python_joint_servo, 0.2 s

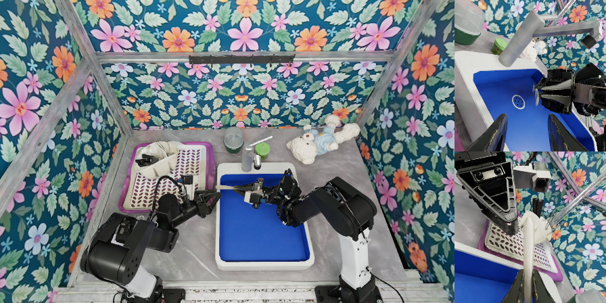R joints 31 118 43 77 -45 -41, 331 34 127, 24 97 0, 73 -18 66, 9. L joints -15 91 16 67 38 -34, 308 113 133, 59 -80 -11, -59 -52 62, 45. Camera -109 70 892, 63 0 -78, -1 -100 -1
right.servo_j([0.546, 2.064, 0.753, 1.337, -0.784, -0.715])
right.gripper.move(0.009)
left.servo_j([-0.266, 1.581, 0.271, 1.176, 0.663, -0.592])
left.gripper.move(0.045)

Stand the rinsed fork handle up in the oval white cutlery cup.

right.servo_j([0.544, 2.056, 0.755, 1.361, -0.787, -0.713])
right.gripper.move(0.000)
left.servo_j([-0.306, 1.597, 0.299, 1.295, 0.630, -0.595])
left.gripper.move(0.046)
